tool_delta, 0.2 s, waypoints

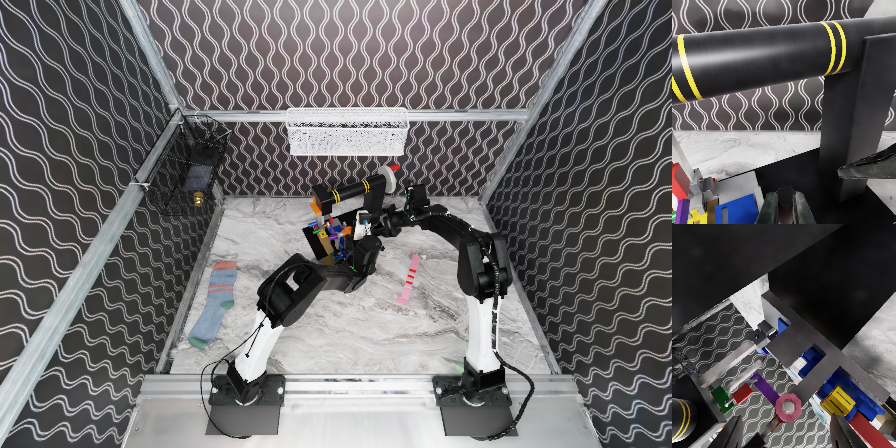R 127 770 623, -81 53 25, 30 74 -60, 52. L 69 738 595, -10 9 99, 99 6 9, 10. Camera 900, 0 78 63, 100 0 0

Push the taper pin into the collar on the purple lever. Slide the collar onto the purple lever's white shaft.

R500500500500500500501 L504500501499501497490
